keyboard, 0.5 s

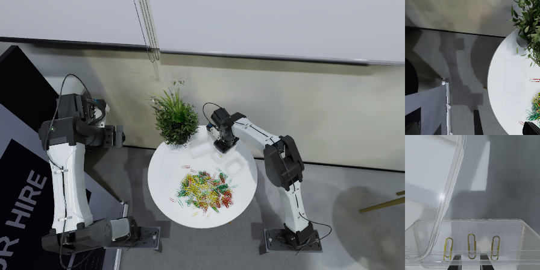R 82 890 485, -9 99 8, 72 1 70, 18. L -327 617 383, 2 88 47, 100 -2 0, 92. Camera 924, -2 84 54, 100 2 0

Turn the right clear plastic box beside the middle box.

R> d3 r72 s4 i1 e1 j1
